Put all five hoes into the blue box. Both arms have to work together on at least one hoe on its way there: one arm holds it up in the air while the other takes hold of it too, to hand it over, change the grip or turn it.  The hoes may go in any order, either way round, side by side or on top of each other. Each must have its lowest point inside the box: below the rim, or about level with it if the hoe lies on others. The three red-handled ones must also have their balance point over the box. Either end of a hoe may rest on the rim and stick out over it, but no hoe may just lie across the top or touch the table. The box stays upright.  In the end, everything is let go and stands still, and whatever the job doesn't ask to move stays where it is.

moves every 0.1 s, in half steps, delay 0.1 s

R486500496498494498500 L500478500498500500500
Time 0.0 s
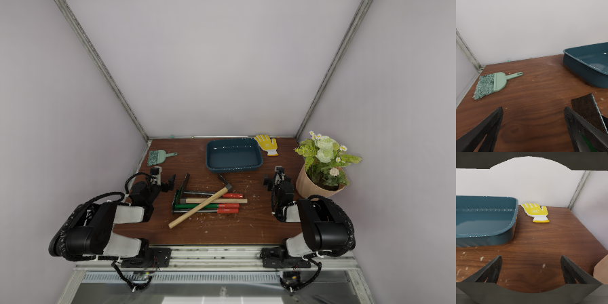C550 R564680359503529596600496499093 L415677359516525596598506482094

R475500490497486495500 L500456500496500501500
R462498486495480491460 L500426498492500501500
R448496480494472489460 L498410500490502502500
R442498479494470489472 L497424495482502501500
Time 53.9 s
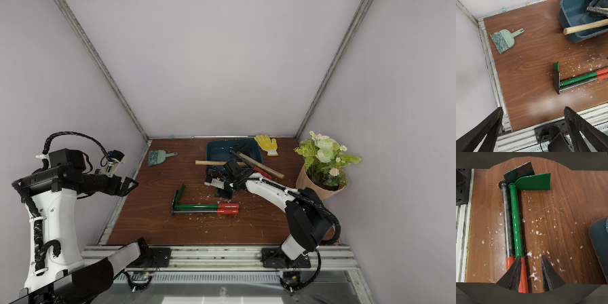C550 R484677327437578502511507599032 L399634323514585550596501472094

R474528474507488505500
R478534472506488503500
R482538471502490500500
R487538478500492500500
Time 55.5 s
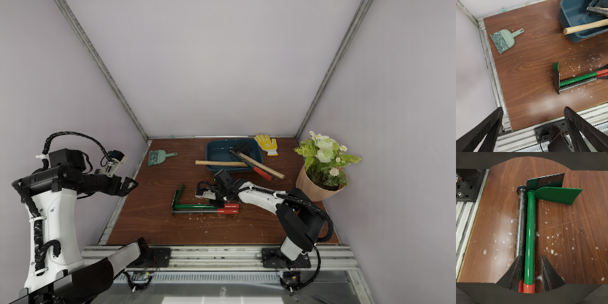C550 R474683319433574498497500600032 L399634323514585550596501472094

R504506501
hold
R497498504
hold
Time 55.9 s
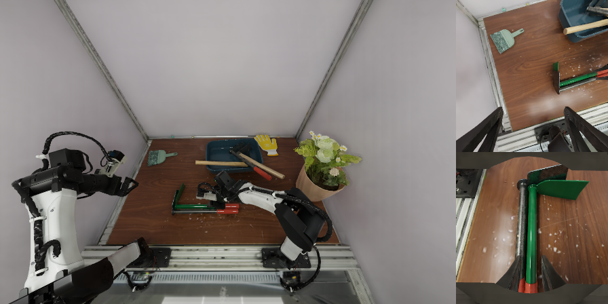C550 R475685318434575498497500600032 L399634323514585550596501472094

hold
hold
hold
R493510503
R489524504
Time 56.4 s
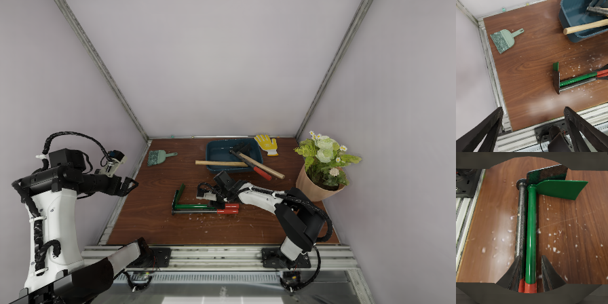C550 R474685319434575499497500600032 L399634323514585550596501472094

R483542506
R479554505
R479556503
R482552501
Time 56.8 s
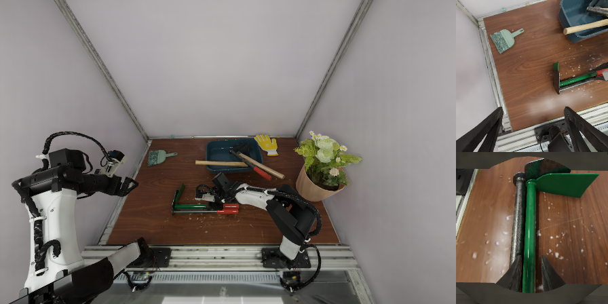C550 R472692319435576498497500600032 L399634323514585550596501472094

R484538502
R488530500
R494520497
R499514496
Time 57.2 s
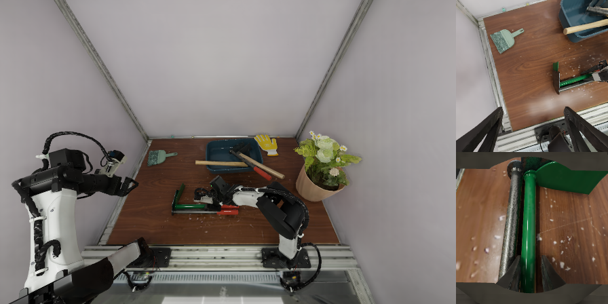C550 R469697320434575499497499600032 L399634323514585550596501472094

R503512496
R505510495
R505510495
R505510495
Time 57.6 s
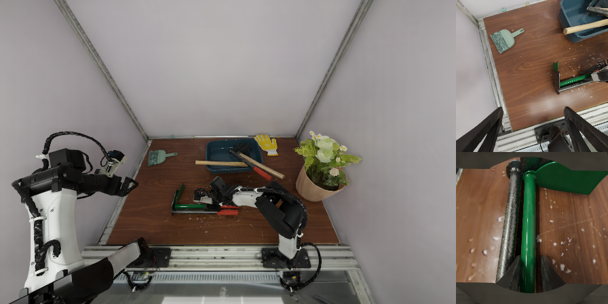C550 R468698320434575499497499600032 L399634323514585550596501472094

R505510495
R505508495
R505508495
R505506495
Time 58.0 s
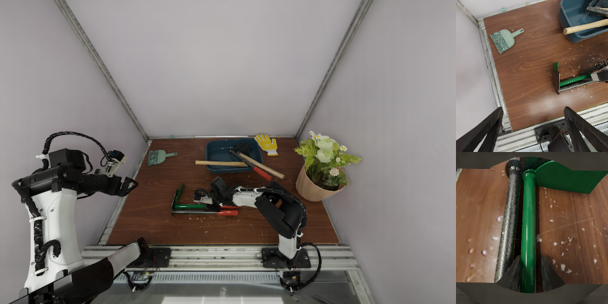C550 R469698320434575500498499600032 L399634323514585550596501472094

R505504497496500499468
R503504496496500499468
R502502500498500500479
R502502500498500500478
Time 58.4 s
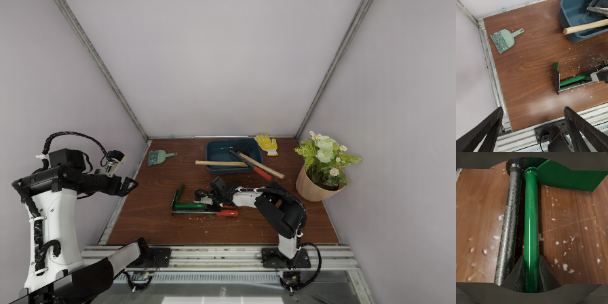C550 R469699319434575499498499600022 L399634323514585550596501472094

R502490500498500500478
R502478500
R500448498
R500416500
R500390500
R497396504503500505490
R486376510508498511490
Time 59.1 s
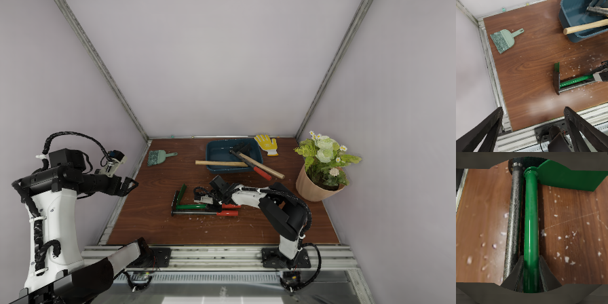C550 R472695317439579495499505600022 L399634323514585550596501472094

R480358515511498518490
R473336518515496520490
R470352522519496525490
R468374522519496525490
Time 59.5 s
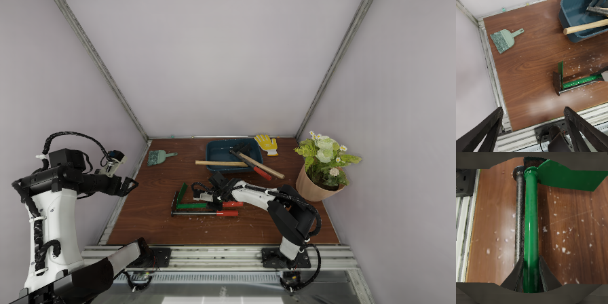C550 R473686316442581493500509600022 L399634323514585550596501472094

R475376517517496523490
R478360515515496520490
R473332518517496523490
R470344522520496527490
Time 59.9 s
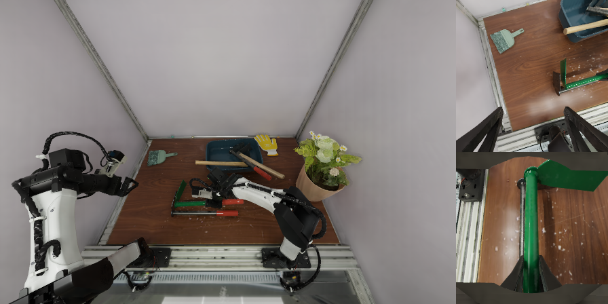C550 R473679316443582492500510600022 L399634323514585550596501472094

R475368517520496527490
R482402511517496523490
R482420510515496520490
R478418515517496523490 L510506498500508500500
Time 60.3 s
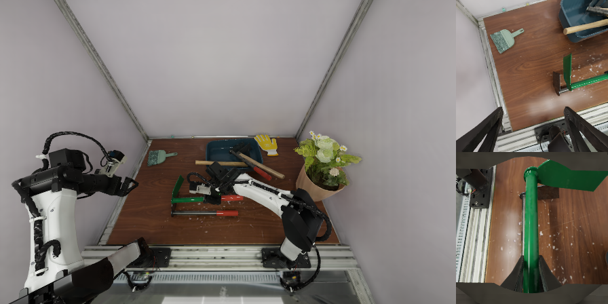C550 R473671317442581493500509600022 L399634323514585550596501472094

R473414518521496525490 L521512495500516500500
R471414520521496525490 L540524490500528502460
R470414522520496527490 L555532486500540502460
R473418520519496525490 L565534485501548504468
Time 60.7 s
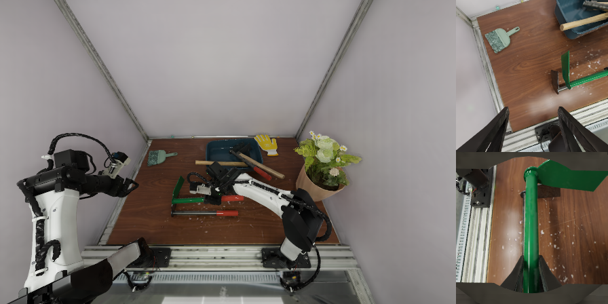C550 R473670317442581493500509600022 L402637322518586547594500465065

R478436513517496521490 L567532488503552505488
R483462506510496514490 L569534488504554503494
R491490503503496507490 L569534488504556503500
R515506524496508501490 L567534488504554503500
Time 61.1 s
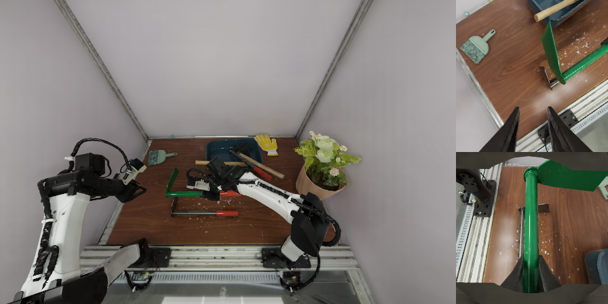C550 R470660319434575499499500600022 L413643319528587540582501442044

R533508547494518499490 L566532490504554503500
R533510547494518497490 L546522493504538501500
R540510557494524497490 L539518494504534501500
R542508557492526497490 L537518493504532501500
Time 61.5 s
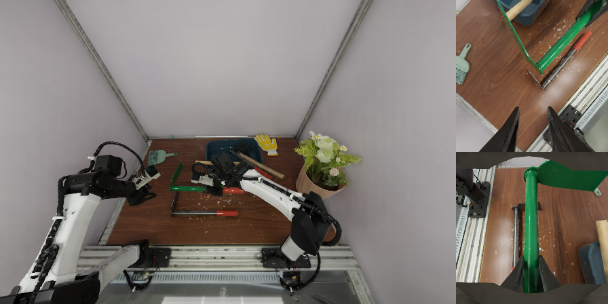C550 R474660325433575503505501600022 L422648317535588532565501424044

R549508566490530497490 L544522492502536500500
R539508550490526497490 L533518493500526500500
R541508553491526495490 L531518495500526500500
R544512555489528494490 L535522493498528500500
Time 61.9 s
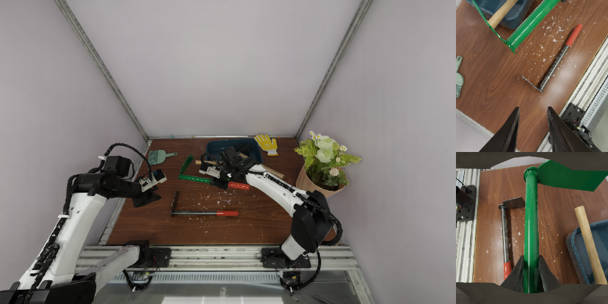C550 R480659335434574510518502598022 L427650316538588527553503415044

R553514566487532494490 L542528490498534500500
R544520555487528492490 L533524493498526500500
R546528557485530492490 L533522493498526500500
R548532556483530489490 L537522493498528500500
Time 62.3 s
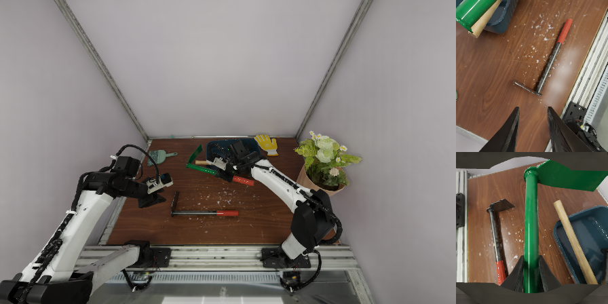C550 R487656344434573518530503595022 L432653314541589521541503409044

R555534565483534489490 L542528490498534500500
R548532556485530490490 L531524493498526500500
R552530558485532490490 L531528493498526500500
R552530560483532489490 L538532491498528500500
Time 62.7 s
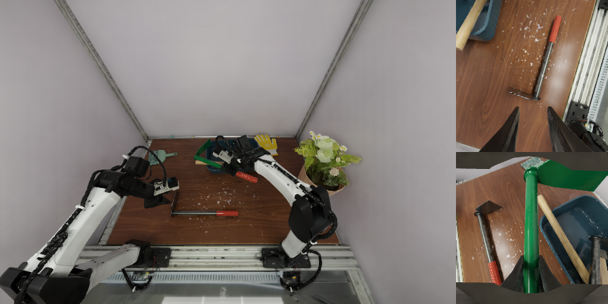C550 R493656353437574524542506591022 L437656313542589514527503404044

R556530569483536491490 L544542488496534499500
R548532556485530492490 L534534491498526500500
R554536557485532490490 L527548494498522498500
R554538557483532489490 L525564494500520498500
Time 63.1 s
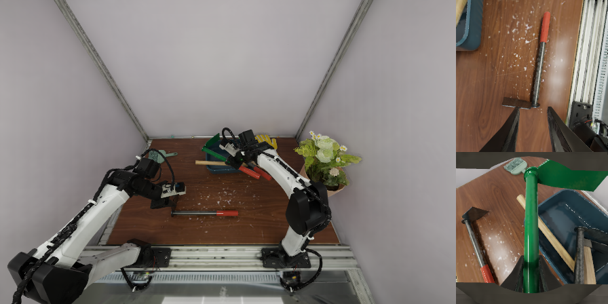C550 R500655363441575530554509584022 L443662312543590507514502401044

R555538565483534491490 L527580492498522498500
R547538553485530492490 L525562496500518498500
R544548541485528492490 L519550505503512496500
R534554527485524492490 L513542508505508495500
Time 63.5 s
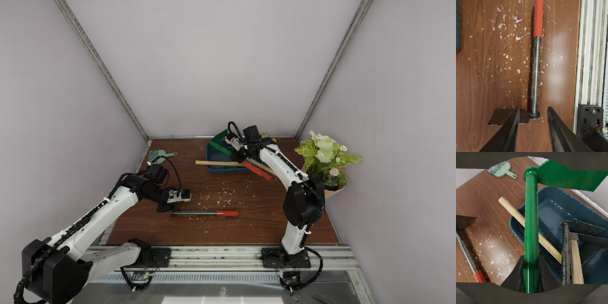C550 R506656371445576535564511576022 L445673311543590502505500400044

R527556524485522492490 L510546503503504496500
R523556524487520492490 L508542499
R521554525489520492490 L508534501
R522546526493518493490 L508528501
